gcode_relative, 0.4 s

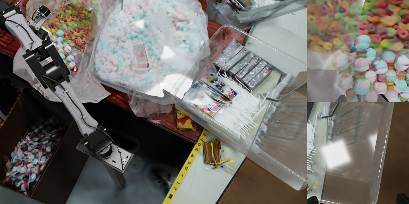R 273 -347 324, 47 2 -88, 1 -100 -2, 92. L 277 751 139, 51 4 -86, -11 -99 -11, 38. Camera -204 -4 1095, 40 20 -90, 46 -89 0

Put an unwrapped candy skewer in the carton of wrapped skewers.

T2 G91 G1 X16.6 Y5.2 Z-21.3 A-0.8 B0.4 C1.2 S38.1
